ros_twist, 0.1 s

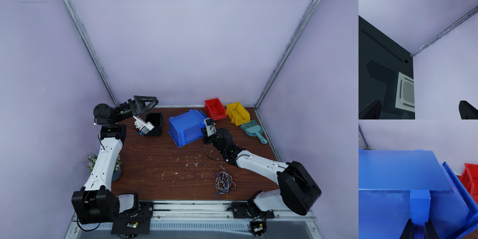R 372 -72 198, 86 42 -31, 44 -90 1, 14. L 305 165 484, 32 -93 17, 65 9 -75, 89. Camera -124 56 881, 64 2 -77, 1 -100 -1

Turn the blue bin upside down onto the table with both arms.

right_twist: {linear: {x: 0.027, y: 0.050, z: -0.116}, angular: {x: -0.05, y: 0.01, z: -0.33}}
right_gripper: {position: 0.000}
left_twist: {linear: {x: -0.023, y: 0.058, z: -0.031}, angular: {x: -0.07, y: 0.35, z: 0.23}}
left_gripper: {position: 0.089}
